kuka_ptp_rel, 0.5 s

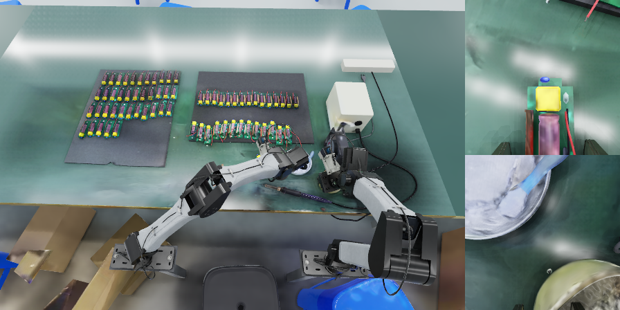R joints -6 77 35 -23 -12 -23, 284 -306 39, 43 16 -89, 33 -94 -1, 32. L joints -59 149 128 -63 -34 -77, 347 -88 14, 53 21 -82, 35 -94 -2, 49. Camera -105 9 911, 48 2 -88, 3 -100 -1

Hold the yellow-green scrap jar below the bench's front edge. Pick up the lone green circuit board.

R: PTP_REL {A1 0.01, A2 -0.01, A3 0.00, A4 -0.01, A5 -0.15, A6 -0.07}
R: GRIP(0.0)
L: PTP_REL {A1 0.13, A2 0.35, A3 0.42, A4 -0.41, A5 0.33, A6 0.01}
L: GRIP(6.7)
